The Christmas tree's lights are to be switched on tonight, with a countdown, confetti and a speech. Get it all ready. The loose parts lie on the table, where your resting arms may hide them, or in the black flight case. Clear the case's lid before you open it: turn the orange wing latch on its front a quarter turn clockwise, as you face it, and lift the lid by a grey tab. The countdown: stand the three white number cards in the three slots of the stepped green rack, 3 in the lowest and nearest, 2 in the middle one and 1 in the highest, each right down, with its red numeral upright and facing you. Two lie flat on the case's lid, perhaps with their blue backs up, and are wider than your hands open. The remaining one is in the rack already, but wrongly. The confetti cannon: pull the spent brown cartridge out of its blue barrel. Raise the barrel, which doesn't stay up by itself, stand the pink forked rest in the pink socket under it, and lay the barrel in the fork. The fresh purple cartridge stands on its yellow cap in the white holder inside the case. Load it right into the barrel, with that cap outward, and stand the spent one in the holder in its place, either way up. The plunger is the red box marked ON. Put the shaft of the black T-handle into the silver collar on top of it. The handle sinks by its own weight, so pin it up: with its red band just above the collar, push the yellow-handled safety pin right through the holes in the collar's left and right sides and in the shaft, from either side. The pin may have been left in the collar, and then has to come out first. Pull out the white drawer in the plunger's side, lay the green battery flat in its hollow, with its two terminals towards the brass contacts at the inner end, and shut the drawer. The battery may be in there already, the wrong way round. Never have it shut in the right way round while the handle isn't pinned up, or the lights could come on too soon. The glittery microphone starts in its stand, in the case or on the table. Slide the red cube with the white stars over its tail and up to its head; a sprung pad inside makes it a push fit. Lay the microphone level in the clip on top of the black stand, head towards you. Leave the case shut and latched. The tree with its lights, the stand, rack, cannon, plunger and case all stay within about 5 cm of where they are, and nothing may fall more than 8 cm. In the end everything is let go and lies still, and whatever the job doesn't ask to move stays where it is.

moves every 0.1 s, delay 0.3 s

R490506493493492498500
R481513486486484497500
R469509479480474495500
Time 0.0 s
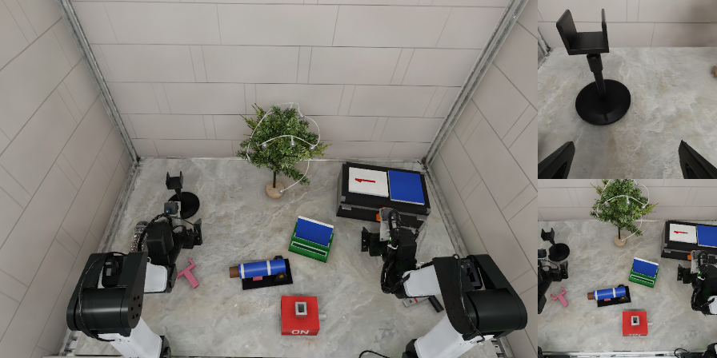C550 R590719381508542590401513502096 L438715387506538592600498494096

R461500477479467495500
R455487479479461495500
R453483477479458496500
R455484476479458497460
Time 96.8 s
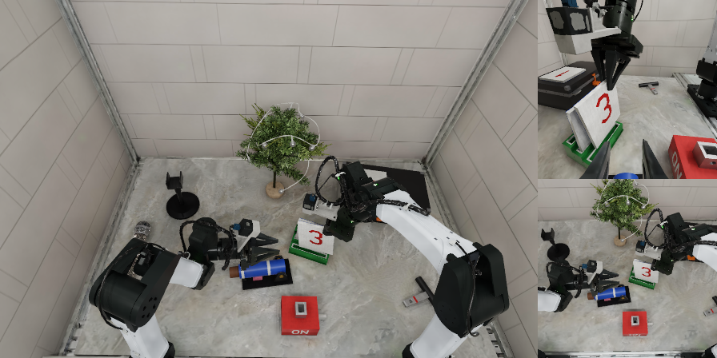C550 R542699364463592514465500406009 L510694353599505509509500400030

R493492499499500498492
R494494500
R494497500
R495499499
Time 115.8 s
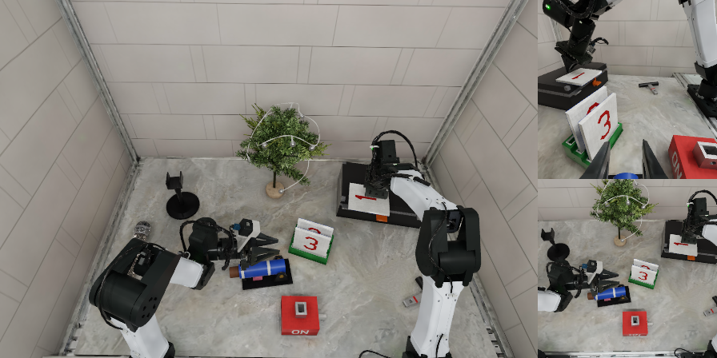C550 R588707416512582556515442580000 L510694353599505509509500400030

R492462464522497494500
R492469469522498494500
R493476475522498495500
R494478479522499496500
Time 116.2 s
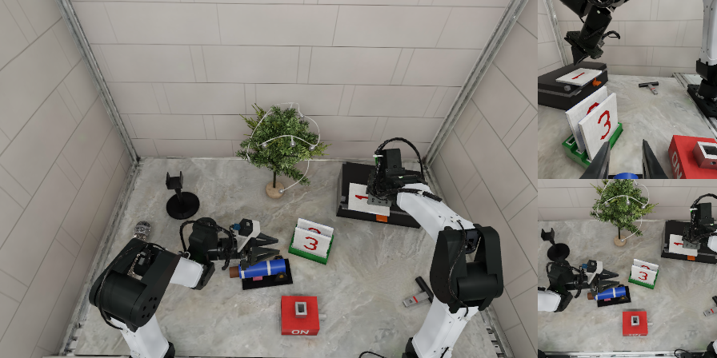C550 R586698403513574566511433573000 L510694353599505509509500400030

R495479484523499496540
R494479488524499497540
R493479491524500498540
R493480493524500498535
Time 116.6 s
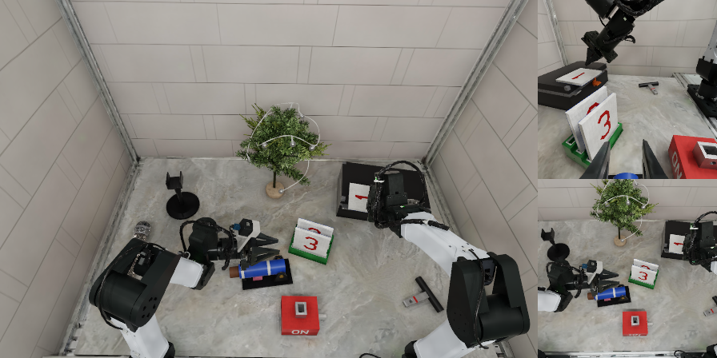C550 R584699393515565575506424564013 L510694353599505509509500400030

R493480495524500499528
R494480496525500500511
R495480497525501500500
R495478498525501501500
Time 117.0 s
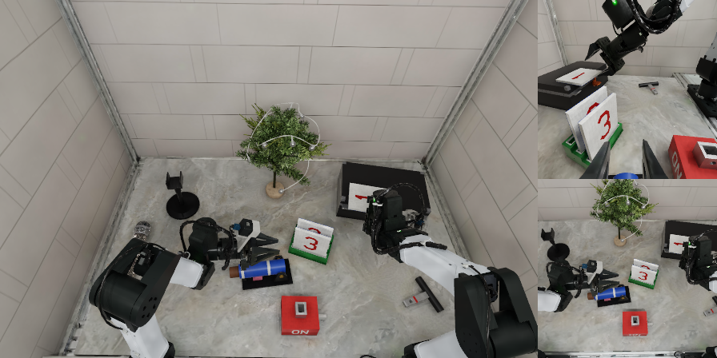C550 R582701389515553583503415553073 L510694353599505509509500400030

R494478498525501501500
R495481498524501501500
R496486496522501501500
R497487495522501501500
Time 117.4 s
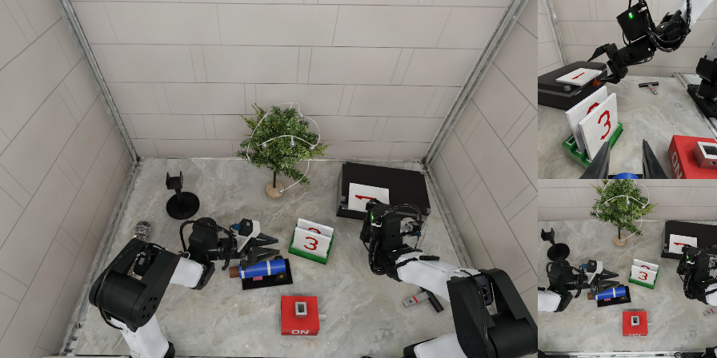C550 R581702387516539591503408539073 L510694353599505509509500400030

R498484494522501502500
R498482493523501502500
R499483493521501501500
R500486494520501501500
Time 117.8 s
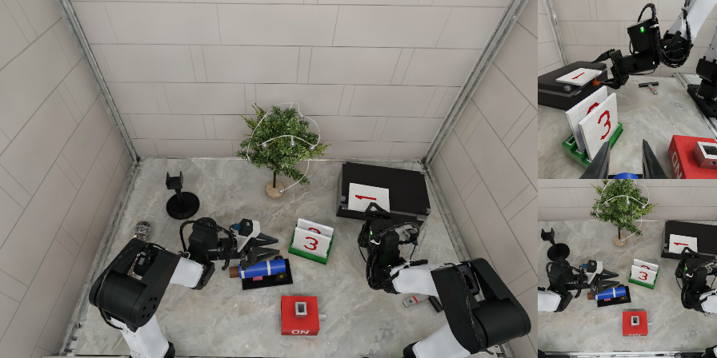C550 R581705385517527595503404527073 L510694353599505509509500400030

R502490499515501500500
R502493504511501500500
R502488503509500500500
R500484502508500500500
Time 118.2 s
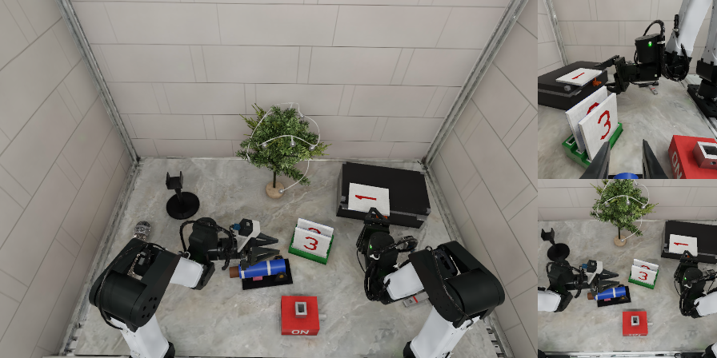C550 R581709384519517597502401516073 L510694353599505509509500400030

R500481501508500501500
R499483501507500501500
R500485501506500500500
R500486500505500500500
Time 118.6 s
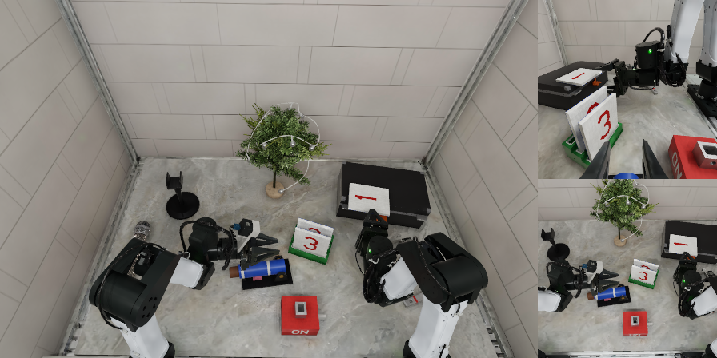C550 R581709385518514597502401514073 L510694353599505509509500400030

R500488500504500500500
R500491500
R500493500
R500494499
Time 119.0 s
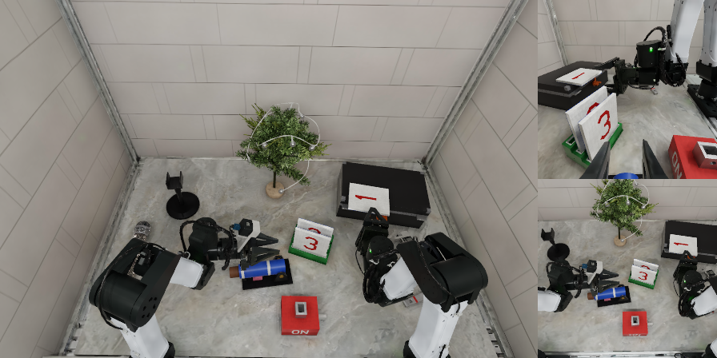C550 R581708385518511598502401511073 L510694353599505509509500400030

R500495499
R500496499
hold
hold
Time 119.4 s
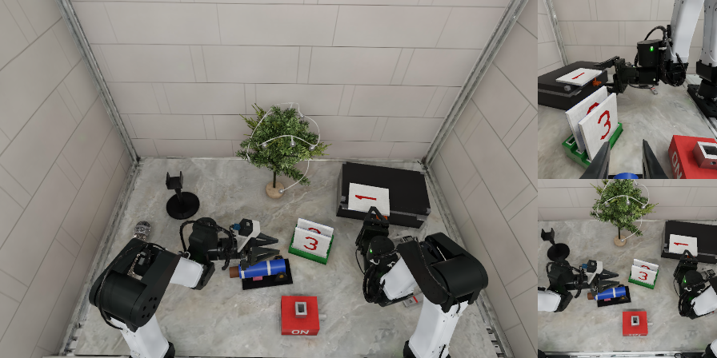C550 R581706385518509598502400509073 L510694353599505509509500400030

R500503499
R500503499
R500503499
R500503499
